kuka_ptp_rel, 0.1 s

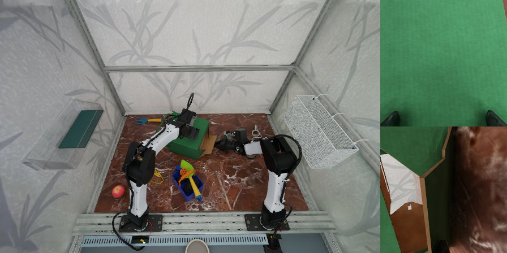R joints 10 119 58 20 -51 56, 424 -89 45, 33 85 -40, -15 -37 -92, 0. L joints -29 112 92 -35 -2 -2, 453 63 139, 52 -25 -82, -43 -90 0, 84. Camera -133 63 882, 65 0 -76, -1 -100 -1

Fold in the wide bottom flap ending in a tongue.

R: PTP_REL {A1 0.42, A2 1.16, A3 -0.24, A4 4.51, A5 -0.43, A6 2.73}
L: GRIP(84.6)
